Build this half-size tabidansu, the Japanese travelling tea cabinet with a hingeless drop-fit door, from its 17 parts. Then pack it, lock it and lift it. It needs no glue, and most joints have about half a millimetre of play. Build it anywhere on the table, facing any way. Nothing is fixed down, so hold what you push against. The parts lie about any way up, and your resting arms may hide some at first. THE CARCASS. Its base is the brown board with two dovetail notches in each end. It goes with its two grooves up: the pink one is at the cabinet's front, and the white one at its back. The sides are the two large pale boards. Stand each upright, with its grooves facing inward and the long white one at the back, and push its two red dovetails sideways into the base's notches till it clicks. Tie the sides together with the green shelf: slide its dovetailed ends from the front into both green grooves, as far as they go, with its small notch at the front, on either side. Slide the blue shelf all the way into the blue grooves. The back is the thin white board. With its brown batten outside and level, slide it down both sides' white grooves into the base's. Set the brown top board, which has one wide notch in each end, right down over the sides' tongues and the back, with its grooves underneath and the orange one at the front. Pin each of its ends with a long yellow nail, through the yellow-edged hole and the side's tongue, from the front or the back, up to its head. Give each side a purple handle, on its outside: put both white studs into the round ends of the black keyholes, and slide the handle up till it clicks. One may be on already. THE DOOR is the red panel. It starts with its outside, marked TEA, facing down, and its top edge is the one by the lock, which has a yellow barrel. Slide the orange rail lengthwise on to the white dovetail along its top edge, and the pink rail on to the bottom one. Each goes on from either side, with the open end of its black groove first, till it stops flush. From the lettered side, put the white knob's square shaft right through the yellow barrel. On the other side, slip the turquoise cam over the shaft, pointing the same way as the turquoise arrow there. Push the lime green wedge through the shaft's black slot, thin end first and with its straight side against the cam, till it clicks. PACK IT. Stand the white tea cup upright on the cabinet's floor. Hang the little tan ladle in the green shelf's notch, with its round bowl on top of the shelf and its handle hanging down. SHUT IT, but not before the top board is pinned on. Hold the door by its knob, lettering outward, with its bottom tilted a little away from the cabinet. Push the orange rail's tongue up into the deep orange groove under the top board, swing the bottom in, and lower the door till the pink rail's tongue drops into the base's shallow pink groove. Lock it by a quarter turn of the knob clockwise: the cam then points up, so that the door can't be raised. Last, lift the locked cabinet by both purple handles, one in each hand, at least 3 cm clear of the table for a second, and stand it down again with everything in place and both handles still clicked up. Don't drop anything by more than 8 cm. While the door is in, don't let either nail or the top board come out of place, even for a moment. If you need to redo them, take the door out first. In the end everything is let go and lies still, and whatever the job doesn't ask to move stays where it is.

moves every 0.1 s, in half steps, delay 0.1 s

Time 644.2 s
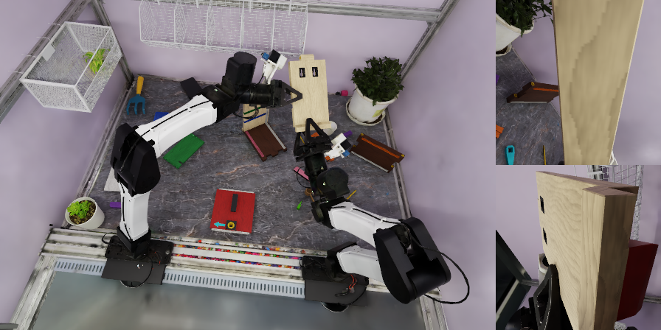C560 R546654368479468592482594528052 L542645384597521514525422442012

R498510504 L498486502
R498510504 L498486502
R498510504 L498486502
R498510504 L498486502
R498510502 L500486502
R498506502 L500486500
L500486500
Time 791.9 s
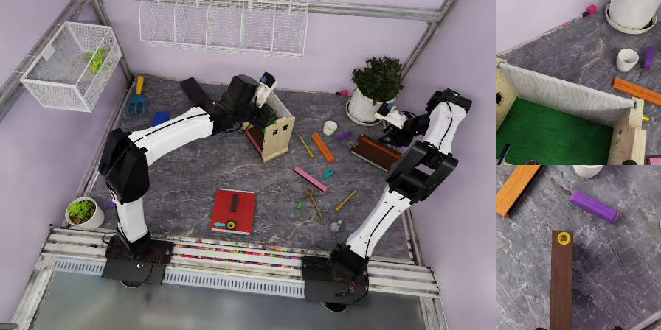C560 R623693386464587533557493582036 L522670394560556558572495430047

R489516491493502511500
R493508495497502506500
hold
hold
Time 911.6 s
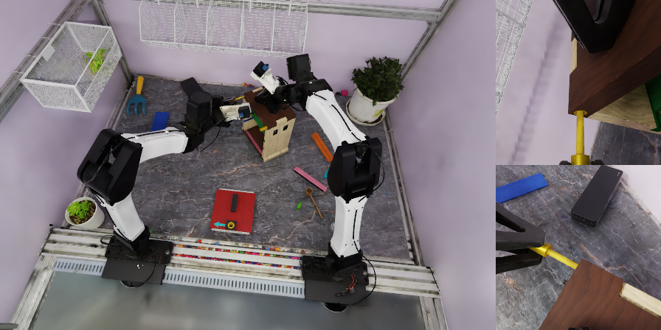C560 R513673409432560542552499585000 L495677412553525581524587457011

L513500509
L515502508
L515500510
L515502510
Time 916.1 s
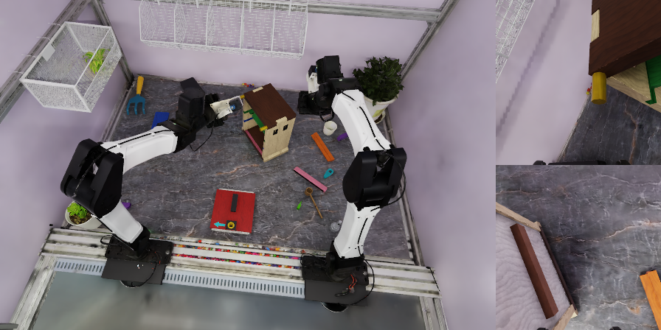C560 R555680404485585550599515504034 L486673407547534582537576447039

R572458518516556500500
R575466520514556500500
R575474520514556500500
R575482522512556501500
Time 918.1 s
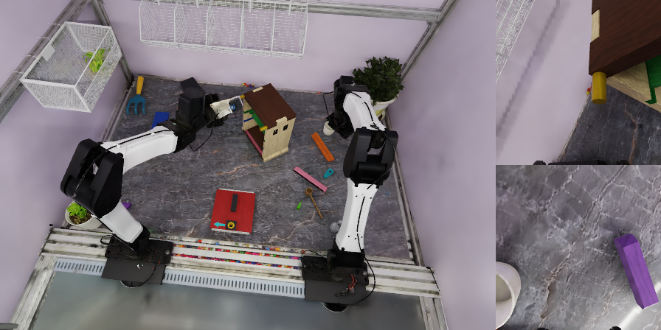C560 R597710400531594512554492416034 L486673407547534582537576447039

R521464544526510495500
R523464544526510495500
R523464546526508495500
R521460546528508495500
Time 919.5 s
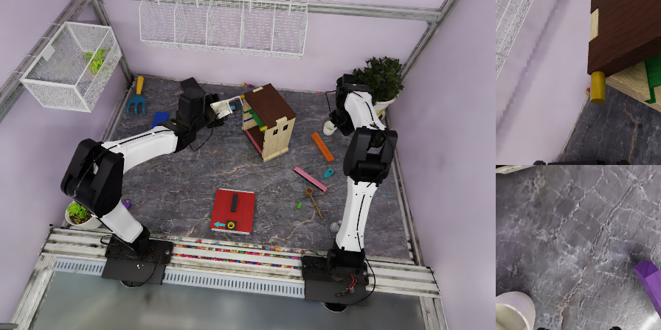C560 R601710405534593517549498413034 L486674407547534582537576447039

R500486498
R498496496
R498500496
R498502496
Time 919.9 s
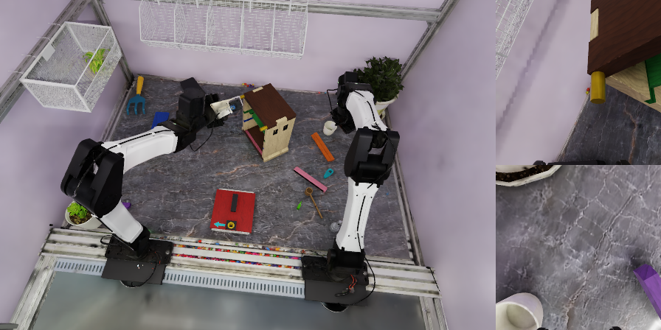C560 R601707406534592519549500413034 L486674407547534582537576447039

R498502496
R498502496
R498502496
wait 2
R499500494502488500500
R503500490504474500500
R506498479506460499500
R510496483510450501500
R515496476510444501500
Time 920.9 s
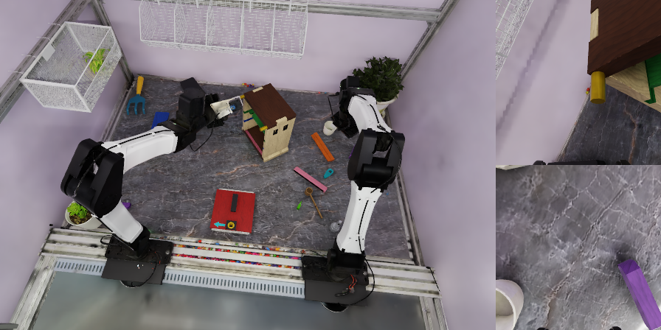C560 R602708400533592521557498418034 L486674407547534582537576447039

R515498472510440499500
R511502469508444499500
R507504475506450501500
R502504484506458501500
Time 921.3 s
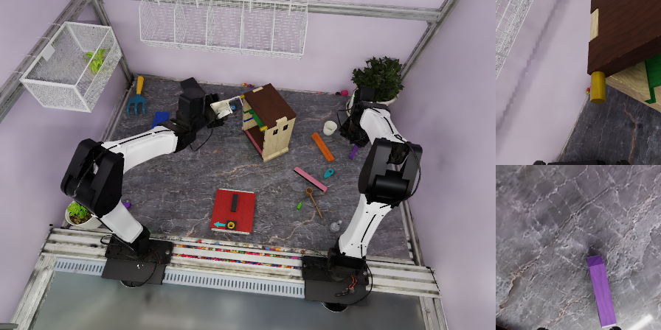C560 R605707391527592528575499434034 L486674407547534582537576447039

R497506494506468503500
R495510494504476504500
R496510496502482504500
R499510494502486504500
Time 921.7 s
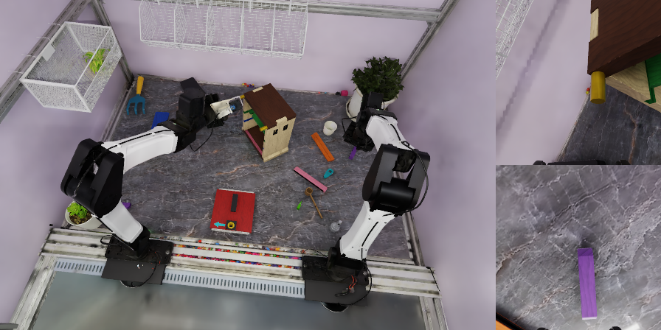C560 R606706387523592532583499444034 L486674407547534582537576447039

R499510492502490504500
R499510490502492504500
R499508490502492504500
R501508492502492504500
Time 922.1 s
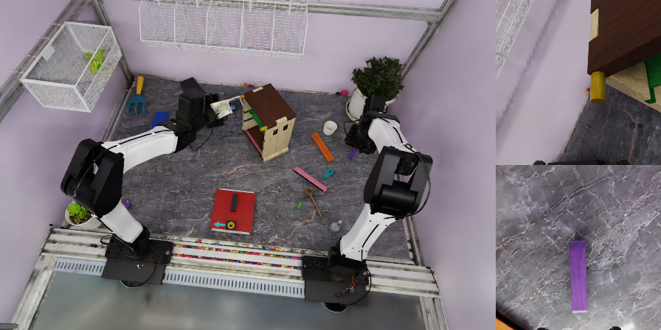C560 R607707385522592532584498446034 L486674407547534582537576447039

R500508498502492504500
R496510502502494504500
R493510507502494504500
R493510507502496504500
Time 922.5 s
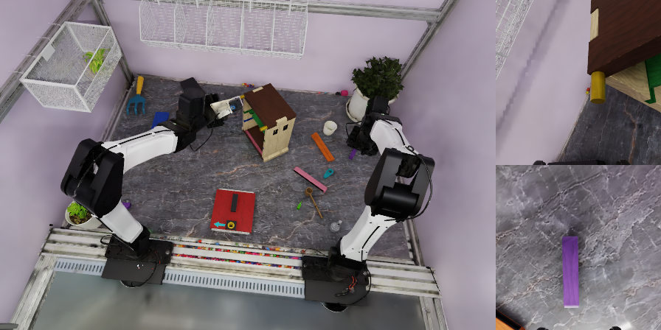C560 R608706383522592532585498447034 L486674407547534582537576447039

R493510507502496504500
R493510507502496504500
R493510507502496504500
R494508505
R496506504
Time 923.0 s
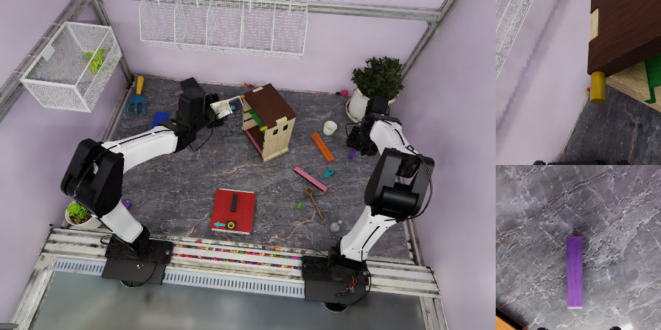C560 R607707384520592533586499448034 L486674407547534582537576447039

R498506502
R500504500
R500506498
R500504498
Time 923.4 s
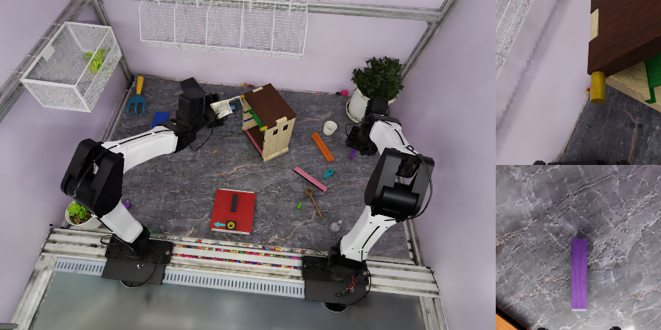C560 R607707384520592534586500449034 L487674407547534582537576447039

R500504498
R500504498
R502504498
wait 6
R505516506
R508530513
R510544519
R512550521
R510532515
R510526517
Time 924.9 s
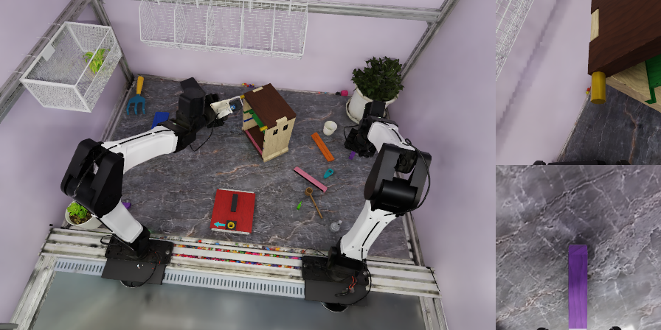C560 R608714385519593532586499449034 L487673407547534582537576447039

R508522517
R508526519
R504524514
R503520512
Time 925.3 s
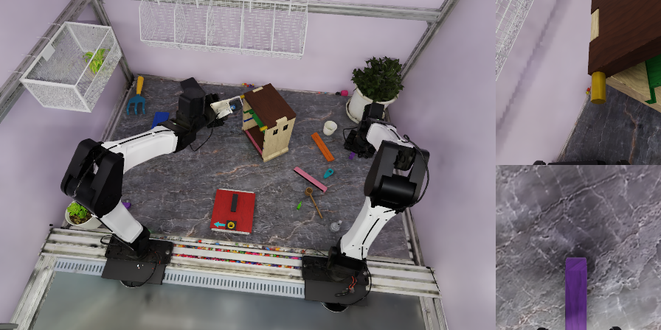C560 R610717387520592532586499449034 L487673407547534582537576447039

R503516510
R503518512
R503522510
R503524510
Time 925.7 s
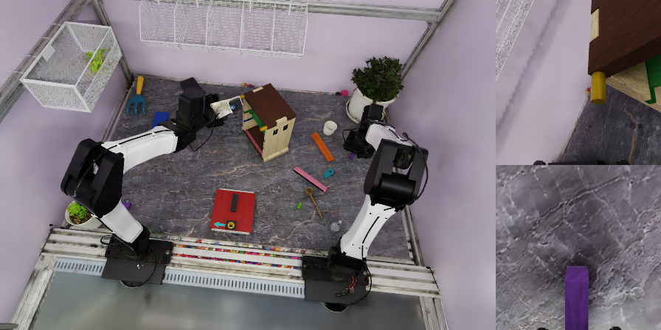C560 R610719388520592533586499449034 L487673407547534582537576447039

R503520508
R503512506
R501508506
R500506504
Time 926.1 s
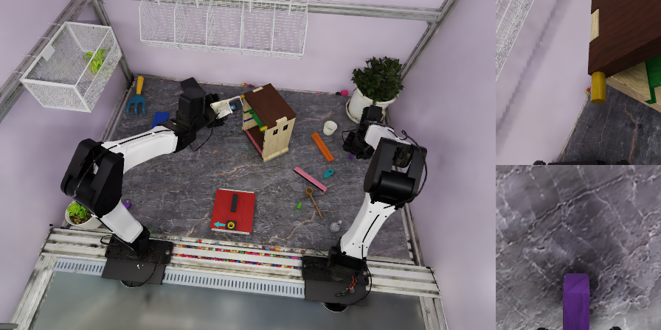C560 R610721389520592533586499449034 L487673407547534582537576447039

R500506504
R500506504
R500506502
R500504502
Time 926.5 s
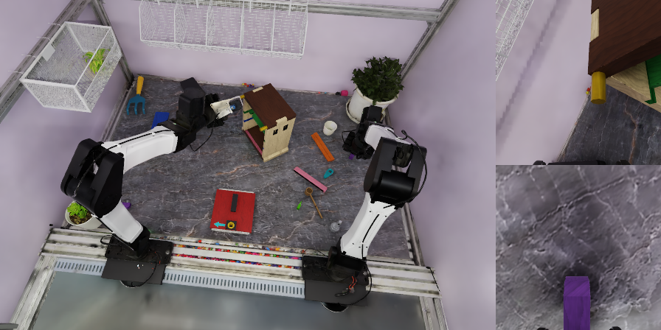C560 R611722389520592533586500449034 L487673407547534582537576447039

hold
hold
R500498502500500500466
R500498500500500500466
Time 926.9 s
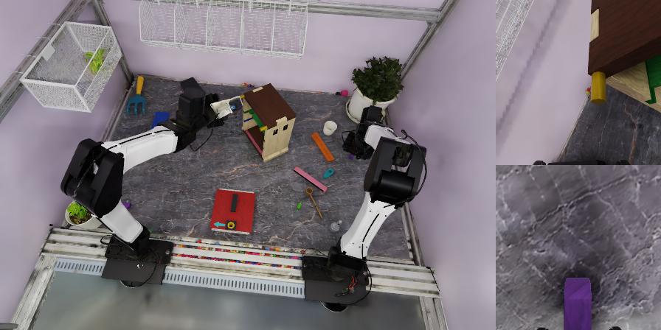C560 R610722389520592533586500449024 L487673407547534582537576447039

R500498500500500500486
R500498500500500500488
R500500500500500500488
R500498500500500500488
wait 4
R488484501503502506490 L509494491497500512495
R476468501507504511490 L520486482495500525495
R455458511519508522490 L535482472491502541495
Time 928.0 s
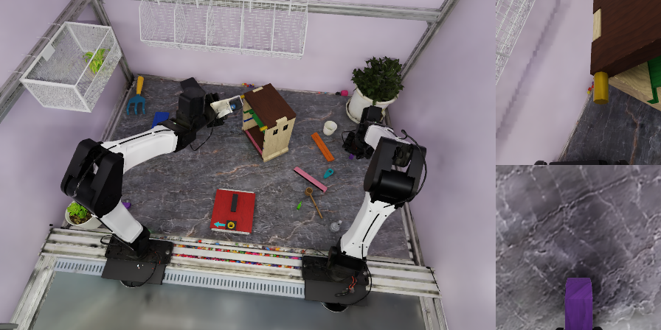C560 R610722389519592533586501449013 L487672408545534582536577448036

R438450519530512531490 L547492456488504554495
R430442518536514534490 L551506452484506558495
R424440519540512534490 L551526450483504560495
R432442522538510530490 L537538458482504556495
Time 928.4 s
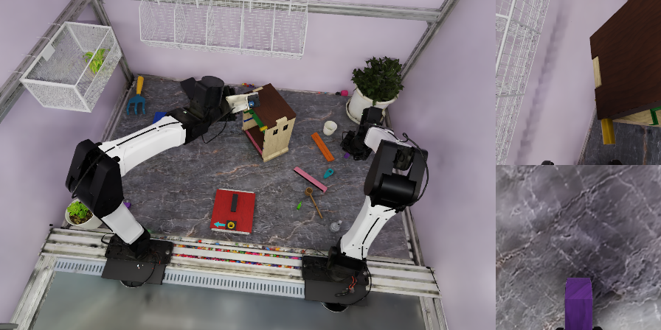C560 R604720389510591540582516444013 L498662403543540581520583448029

R434440520540510530490 L537544456484504556495
R436436517540512530490 L539542455486504558495
R441440515537510526490 L534536460490504551495
R435432515541510526490 L539538457491506549495
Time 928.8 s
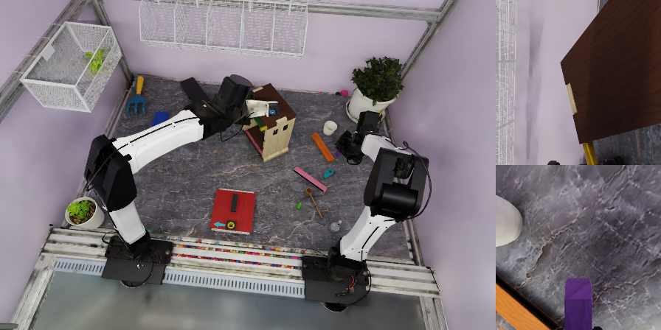C560 R595716389500586551575534443013 L510663398536551578500584445023

R433430514544512529490 L540542459491506549495
R443438512537510524490 L527538469493502541495
R441430515541510526490 L531536472493504529495
R439426515546514529490 L528534477496504519495
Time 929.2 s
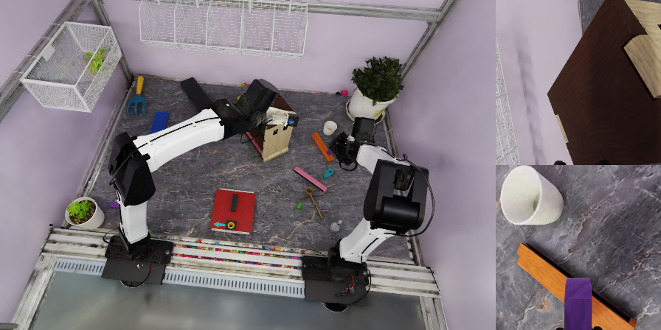C560 R587712387493578562567549444013 L520665393531557576484582445016

R434426505548518531490 L526538483495504513495
R434418507552520532490 L520550482495504509495
R437412513556522532490 L509544487495502507495
R437408513558524534490 L501532492497500506495
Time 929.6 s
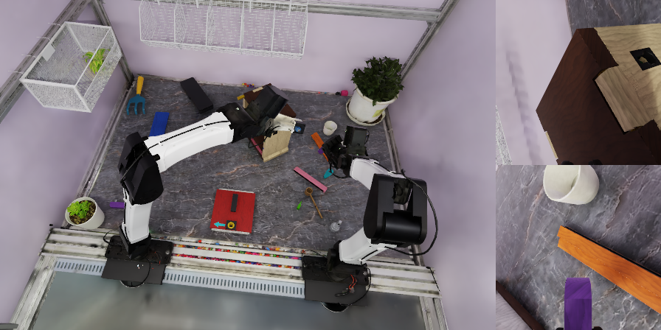C560 R577708385489567574555566449013 L524668391531559575479581445007

R437406511559524538490 L497526494497500506495
R439402509561524539490 L497526492495500507500
R440402505561522539490 L497526492495500507500
R440400503561522539490 L495526492495500507500
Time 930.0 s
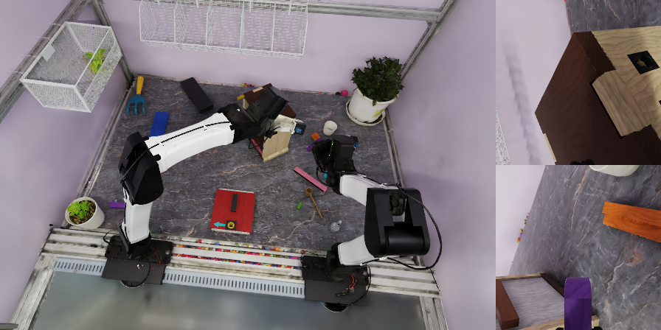C560 R566703384486550586539582459013 L525669391531559575479581445000

R446404500557520538490 L495524492497500506509
R452408499552520536490 L495522492496500504500
R462418498548518533490 L495514494
R467430496542516530490 L498504498
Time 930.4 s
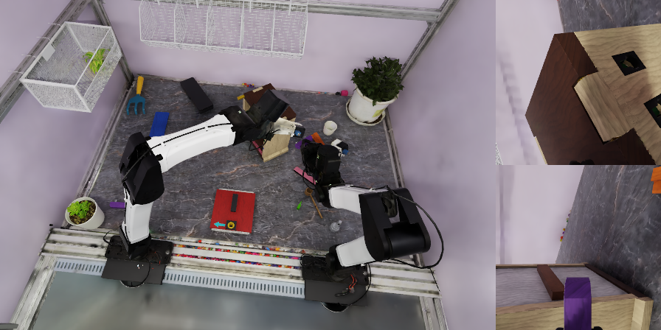C560 R555696382485531594524593473013 L524672390530561574477579444000

R473442493535516528490
R477444491533514526490
R477444491533514526490
R479446488533514526490
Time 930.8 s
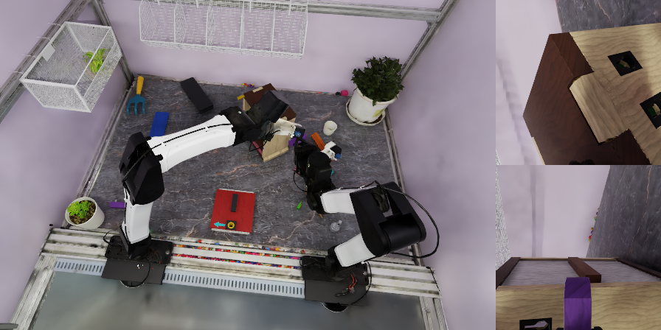C560 R549692381487518598514598484013 L524672390530561573477579444000

R476452487531512527490
R476454485529512527490
R476460487525510521490
R479466488520506516490
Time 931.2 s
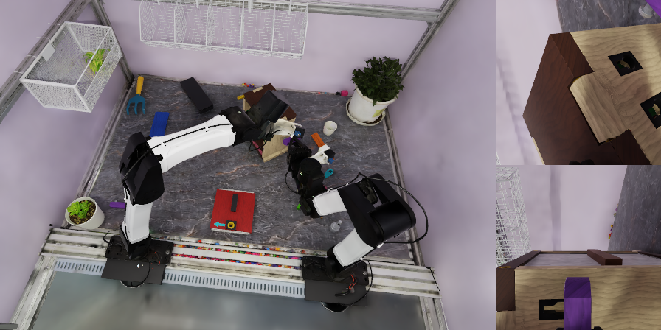C560 R544690380489507599505600493013 L524672390530561573477579443000

R487472491517506512490
R490476497513504511490
R488478499511502509490
R484478504511500507490
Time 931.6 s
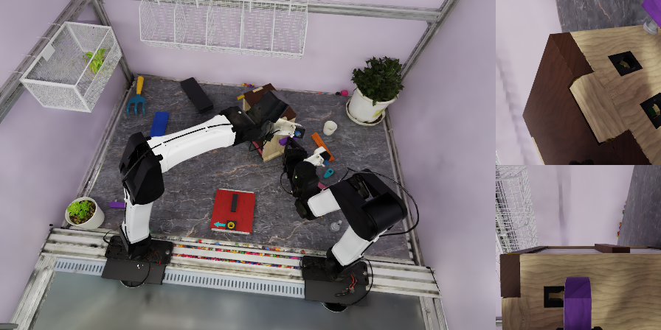C560 R541690380490504599502600496013 L524672390530561573477579443000

R481476506511500507490
R479478508509498505490
R483476506509498505490
R488476503509500505490
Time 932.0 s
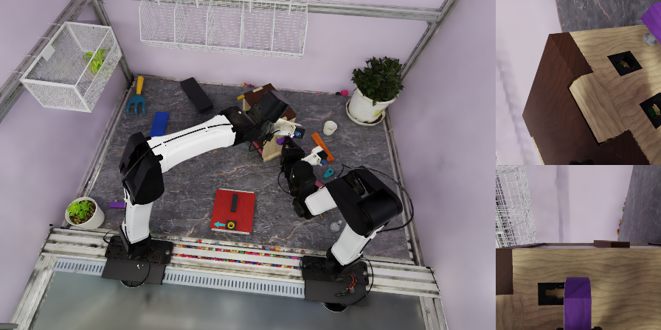C560 R539690381490503599502600497013 L524672390530561573477579443000

R490482499509500505490
R492482499507500505490
R494480499509500505490
R494476499509500505490
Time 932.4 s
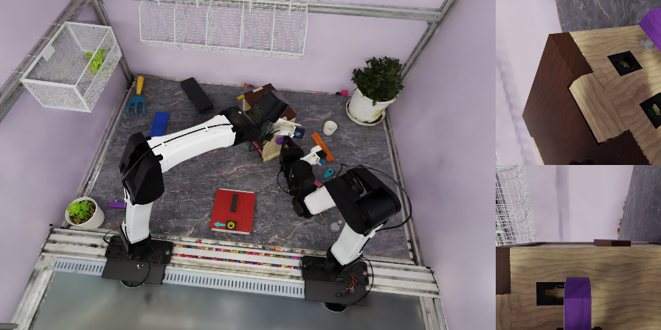C560 R539690381489503599502600497013 L524672390530561573477579443000

R496476498509500505490
R496482498506500503490
R500488498
R500492500
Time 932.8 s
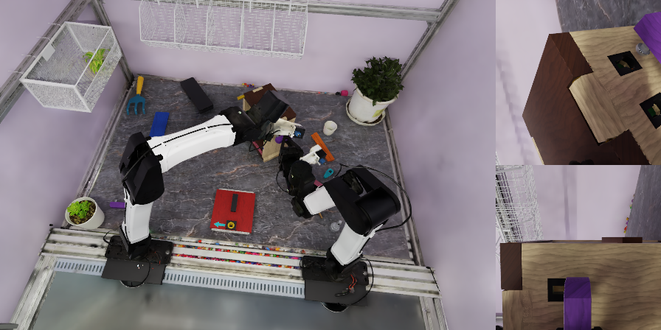C560 R538688381489500599501600500013 L524672390530561573477579443000

R500494500
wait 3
L500504500
L500510500
L498514500
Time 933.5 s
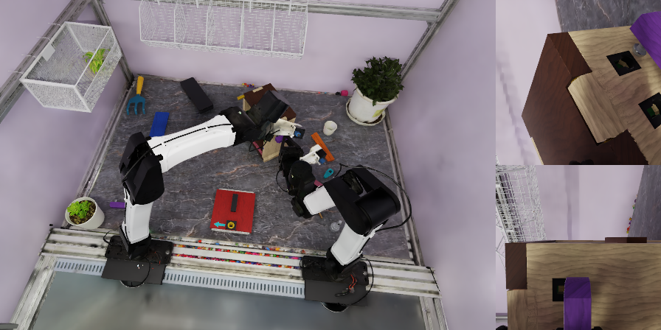C560 R538688381489500599500600500013 L524673390529561573477579443000

L500510502
L504504502
L504502500
L502504498
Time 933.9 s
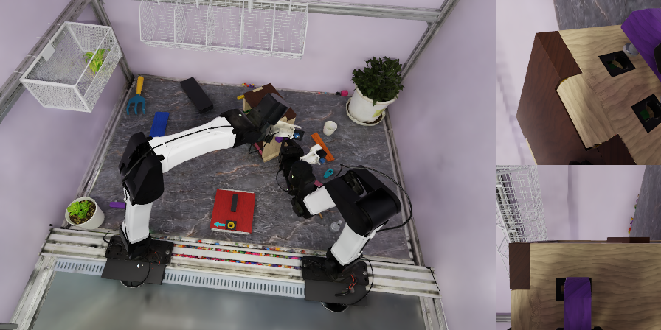C560 R538687381489499599500600501013 L524674390529561574477579443000

hold
L502504498
hold
hold
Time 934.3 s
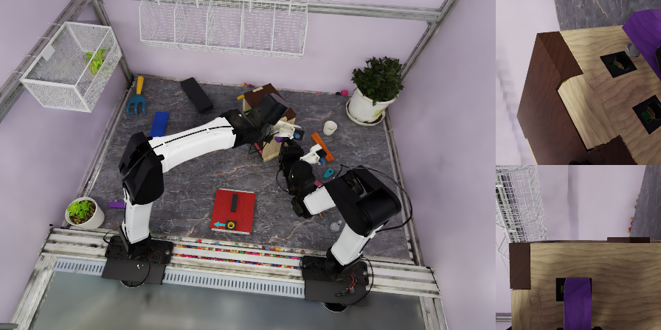C560 R538687381489499599500600501013 L524674390529561574478580444000

hold
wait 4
R498500502
R496498504
R496498504
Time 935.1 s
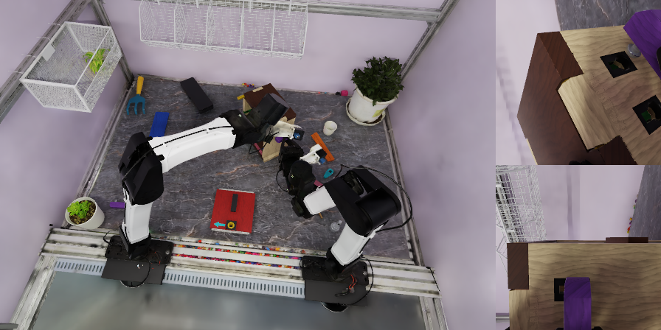C560 R538687381489499599500600501013 L524674390529560574478580444000

R496502504
R496504504
R496504504
R496506504
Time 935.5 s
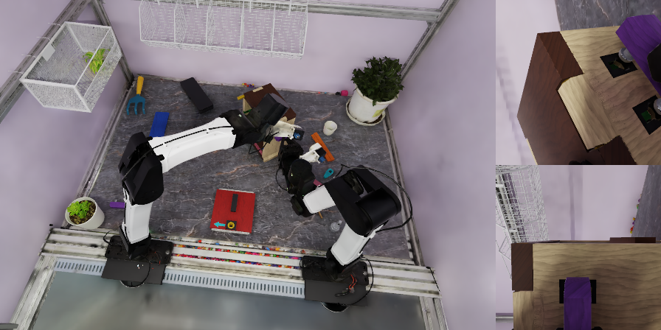C560 R537686382489499599500600501013 L524674390529560574478580444000

R496508504
R496510502
R496512502
R498512500
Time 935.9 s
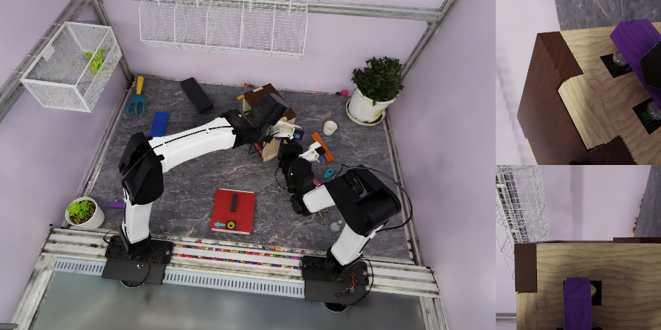C560 R537686382489498599499600502013 L524674390529560574478580444000

R498512502
R500512502
R500512502
R500512500
R500510500
R500504500
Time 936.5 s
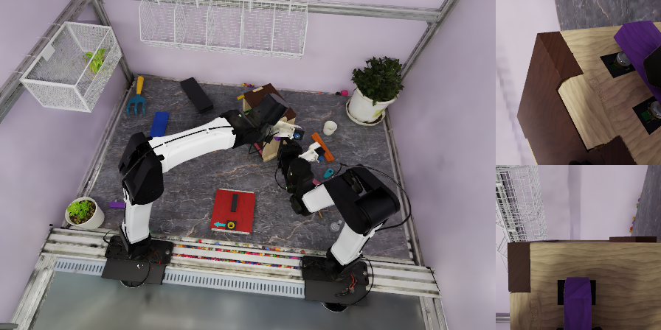C560 R537687383489499599500600501013 L524674390529560574478580444000

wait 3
R500500500
R498500502
hold
R498500504
R497496506
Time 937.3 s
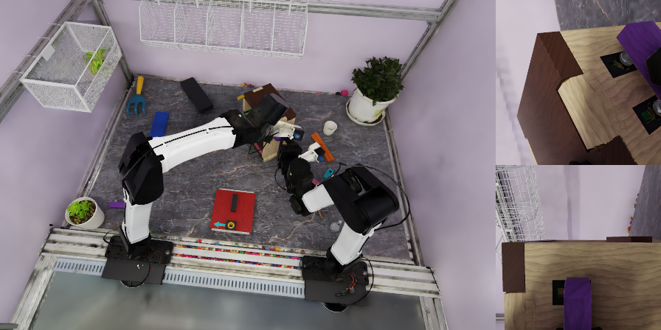C560 R537688383489500599500600500013 L524674390529560574478580444000

R497494506
R499496506
R500502504
R498504504
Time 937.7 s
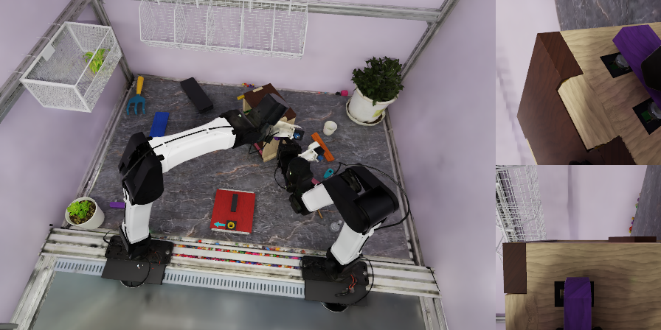C560 R536687383489499599500600501013 L524674390529560574478580444000

R498504504
R496498502
R496496502
R496496502
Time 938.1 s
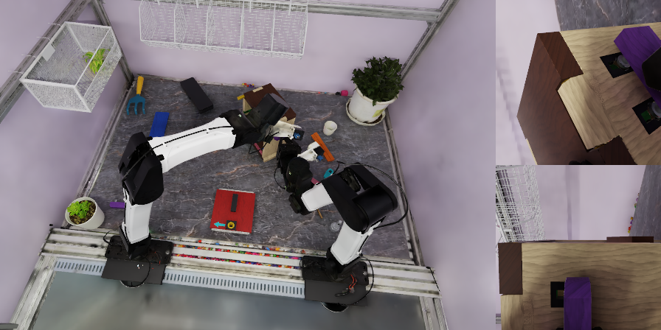C560 R536688384489500599500600500013 L524674390529560574478580444000

R496494502
R496496504
R497498506
R497500506
R497502508
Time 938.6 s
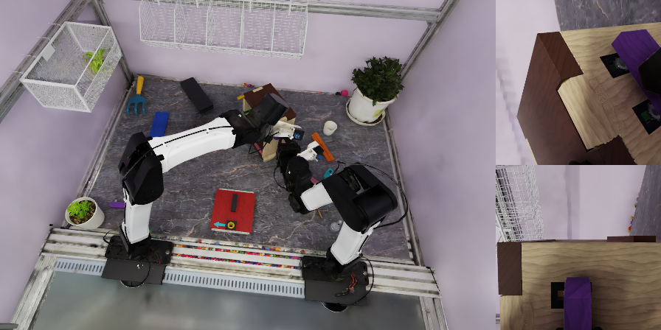C560 R536688384489500599500600500013 L524674390529560574478580444000

R497500508
R499498508
R499498506
R496498504
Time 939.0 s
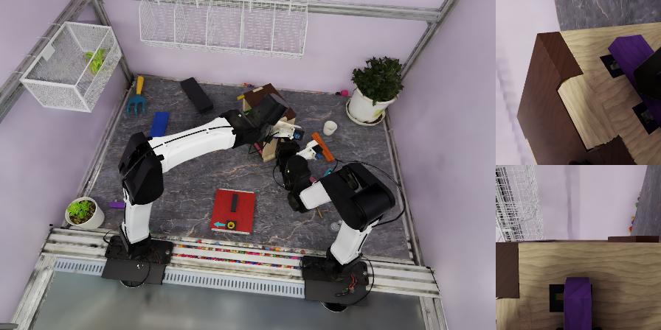C560 R535687385489499599500600501013 L524674390529560574478580444000

R498500504
R498500504
R498500504
R498500504
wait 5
R500500502500500500508
hold
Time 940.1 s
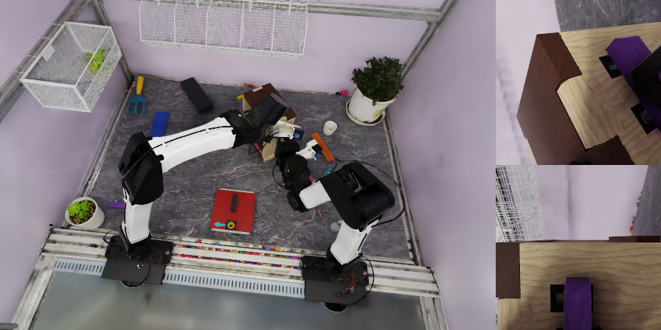C560 R535687385489499599500600501013 L524674390529560574478580444000

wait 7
L494516497497500506500
L489528493493500511500
L485538490491500513500
L487536489491500513500
L485542490490500515500
L483548488488500517500
L483548488488500515500
L483548488490500515500
L483548488488500515500
L483548488488500515500
L483548488488500517500
L483548488488500517500
L483548488488500517500
L483548488488500517500
R500498502 L483548488488500517500
L483548488488500517500
L483548488488500515500
L483548488488500515500
L483548488488500517500
L483548488488500517500
L483548488488500515500
L483548488488500515500
L483548488488500517500
L483548488481500512500
L483546488473500507500
L484546486466498504500
L488546485462500498500
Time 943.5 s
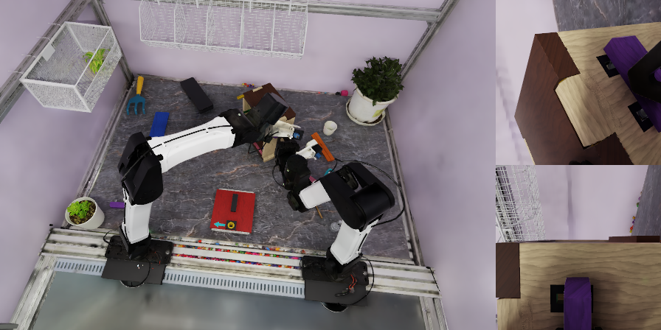C560 R535687386489499599500600501014 L523674389530563572478578441000

L491544489459498495500
L493544491461496492500
L495544492461496492500
L495544492461496492500
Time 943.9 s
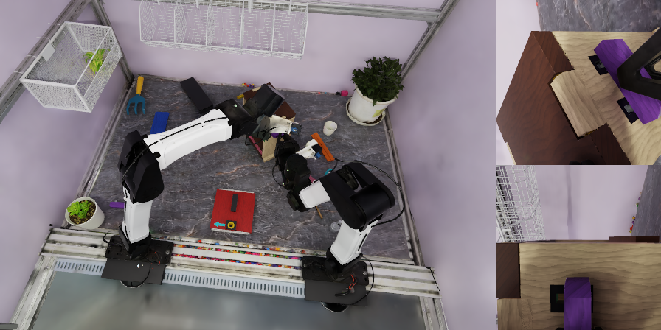C560 R535687386489500599500600500014 L522674388534570563482570431000

L495542492461496492500
L495542492461496492500
L495542492468496498500
L495542492476496501500
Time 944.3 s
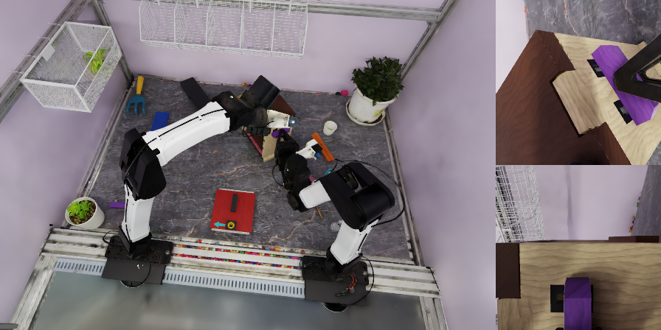C560 R535687386489500599500600500014 L522674388539575554488562422000

L495542492482498504500
L495542494485498506500
L495542494487498508500
L495542494487498508500
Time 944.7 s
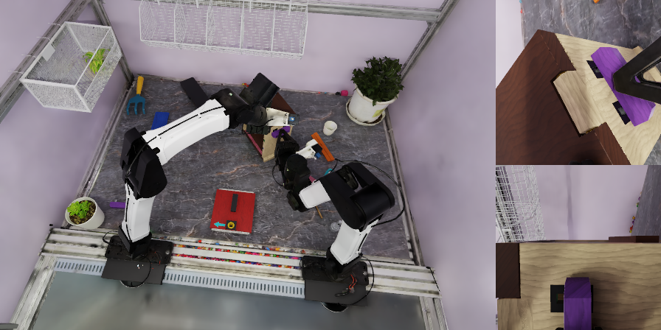C560 R535687386489500599500600500014 L522674388540576552490560420000

L495542494487498508500
L495542494487498508500
R502496502 L495542494487500508500
R502496502502500502500 L495542494487500508500
R502492502 L495542494487500508500
R500490502 L495542494487500508500
R500488500 L495542494487500508500
R500484500 L495542494487500508500
R500482500 L495542494487500510500
R500478500 L495542494487500510500
R500476500 L495542494487500510500
R500474500 L497542494489498507500
